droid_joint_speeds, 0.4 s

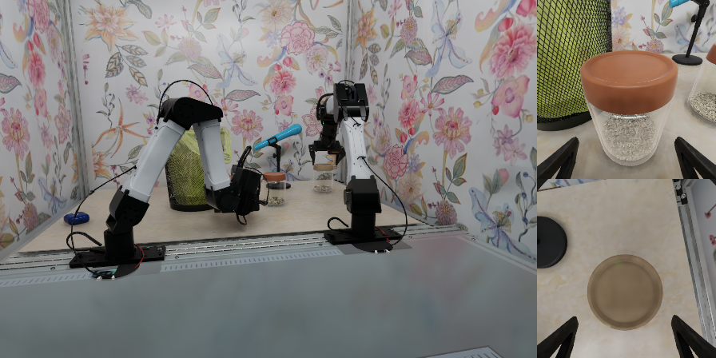R joints -11 123 112 -52 0 0, 521 -398 129, 45 -8 -89, -17 -98 0, 95. L joints -67 121 41 58 -66 -20, 294 6 50, 99 2 -16, 2 -100 -2, 95. Camera -796 123 331, 96 -20 -19, -21 -98 0

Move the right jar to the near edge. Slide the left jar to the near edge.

[-0.01, 0.25, 0.21, -0.09, -0.02, -0.01, 0.00, 0.11, 0.13, 0.15, 0.05, 0.00, 0.09, 0.00]
